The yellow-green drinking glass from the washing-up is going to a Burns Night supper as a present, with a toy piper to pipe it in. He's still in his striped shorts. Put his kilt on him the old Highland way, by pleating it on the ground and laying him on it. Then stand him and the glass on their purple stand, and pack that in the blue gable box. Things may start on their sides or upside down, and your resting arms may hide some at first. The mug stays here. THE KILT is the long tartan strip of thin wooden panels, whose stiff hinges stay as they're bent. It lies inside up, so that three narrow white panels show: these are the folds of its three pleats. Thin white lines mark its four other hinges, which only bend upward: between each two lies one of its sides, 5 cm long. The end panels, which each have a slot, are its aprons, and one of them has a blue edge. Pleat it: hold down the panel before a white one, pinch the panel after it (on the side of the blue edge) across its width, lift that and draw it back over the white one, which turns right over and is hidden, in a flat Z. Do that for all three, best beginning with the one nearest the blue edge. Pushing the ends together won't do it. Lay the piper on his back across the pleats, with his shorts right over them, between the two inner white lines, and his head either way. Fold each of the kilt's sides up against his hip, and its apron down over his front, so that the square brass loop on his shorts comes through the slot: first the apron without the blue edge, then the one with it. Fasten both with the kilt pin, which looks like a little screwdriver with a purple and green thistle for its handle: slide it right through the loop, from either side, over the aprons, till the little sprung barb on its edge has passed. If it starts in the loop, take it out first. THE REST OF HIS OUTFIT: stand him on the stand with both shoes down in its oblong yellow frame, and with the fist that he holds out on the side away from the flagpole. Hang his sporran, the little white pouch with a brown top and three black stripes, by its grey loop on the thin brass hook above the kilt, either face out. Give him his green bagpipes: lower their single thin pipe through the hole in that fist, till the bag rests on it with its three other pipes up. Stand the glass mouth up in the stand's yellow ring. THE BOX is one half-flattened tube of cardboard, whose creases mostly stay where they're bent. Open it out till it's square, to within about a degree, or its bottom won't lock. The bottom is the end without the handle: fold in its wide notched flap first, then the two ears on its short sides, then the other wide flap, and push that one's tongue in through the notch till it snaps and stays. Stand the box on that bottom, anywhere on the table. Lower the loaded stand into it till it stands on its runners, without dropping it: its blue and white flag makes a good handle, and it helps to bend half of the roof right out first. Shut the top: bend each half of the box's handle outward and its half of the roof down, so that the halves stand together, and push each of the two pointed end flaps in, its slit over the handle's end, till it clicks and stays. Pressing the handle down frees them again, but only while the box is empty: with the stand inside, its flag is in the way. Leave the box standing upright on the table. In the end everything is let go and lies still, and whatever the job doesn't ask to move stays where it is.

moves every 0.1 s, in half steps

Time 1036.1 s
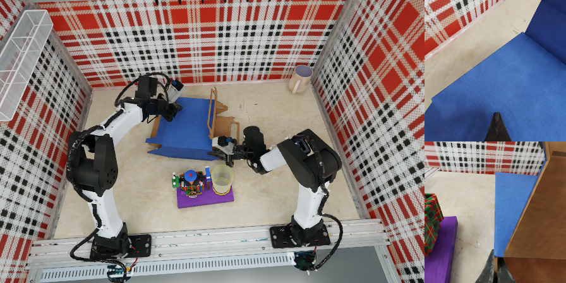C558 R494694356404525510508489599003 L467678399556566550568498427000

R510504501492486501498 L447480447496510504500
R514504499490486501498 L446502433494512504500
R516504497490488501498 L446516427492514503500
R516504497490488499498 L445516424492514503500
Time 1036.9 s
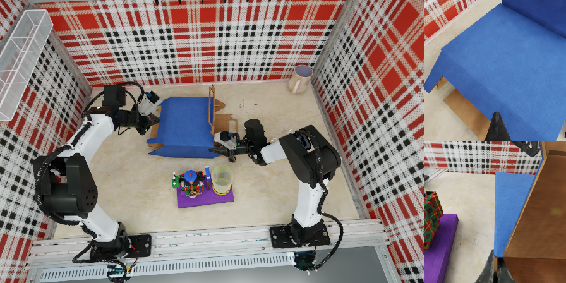C558 R496694359403525503501492600003 L448675379557569544562499422000

R516504493484486501498 L449510419494518502500
R519504491484486501498 L451512419492518501500
R519506491484486501498 L449520423492518501500
R519508491482486501498 L450524431492516500500
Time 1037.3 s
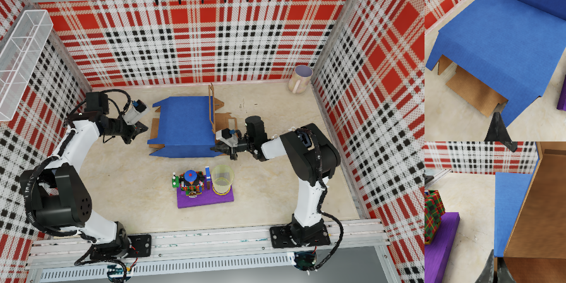C558 R497694361403524498496494600003 L438675369558570542558500419000

R517508489482486501498 L460526439492516500500
R515508487484490501498 L468532460492512498500
R515508485484492501498 L477532477494512496500
R513508485486494501498 L483532485496508496500
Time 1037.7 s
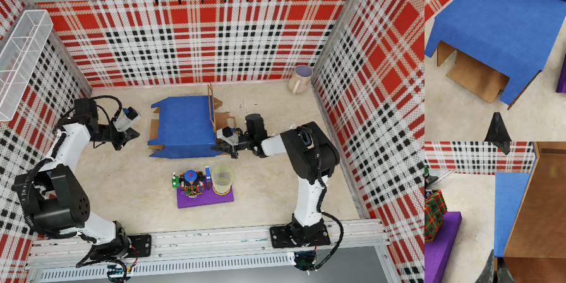C558 R498694361403524495493495600003 L431677365558571540555502417000

R513508485486496501498 L485536489494506494500
R513508485486496499498 L489540491492506494500
R513508485486496499498 L488538497492504494500
R513508485486496499498 L490534499492504494500
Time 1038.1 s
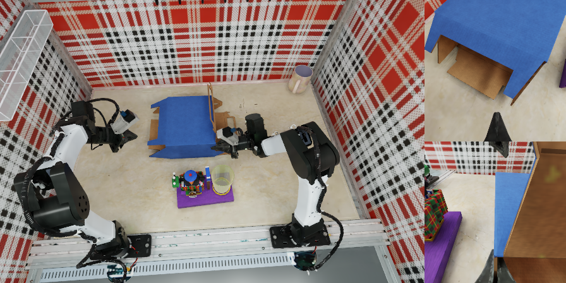C558 R498694361403524494493495600003 L429679364558571540554503416000

R511510485486500497498 L496528498492504494500
R509512487486502495498 L500524496492504494500
R507512486486502495498 L502518496492502496500
R507512486486502497498 L500512498492500498500
